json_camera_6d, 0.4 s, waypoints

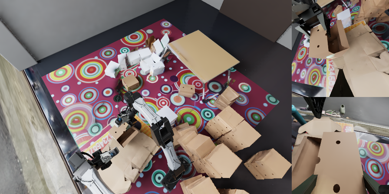R -148 186 952, -53 78 32, -74 -62 28, 67. L -197 308 856, 42 -21 88, 55 83 -6, 0. Camera 1260, 0 -51 -86
{"right": {"position": [-0.148, 0.186, 0.952], "rotation": [-0.419, 0.088, -0.904, -0.735, -0.617, 0.281], "gripper": 0.067}, "left": {"position": [-0.197, 0.308, 0.856], "rotation": [0.724, -0.512, -0.463, 0.549, 0.834, -0.065], "gripper": 0.000}}

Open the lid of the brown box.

{"right": {"position": [-0.150, 0.205, 0.968], "rotation": [-0.449, 0.003, -0.894, -0.727, -0.583, 0.363], "gripper": 0.065}, "left": {"position": [-0.197, 0.308, 0.856], "rotation": [0.723, -0.511, -0.464, 0.549, 0.834, -0.063], "gripper": 0.000}}
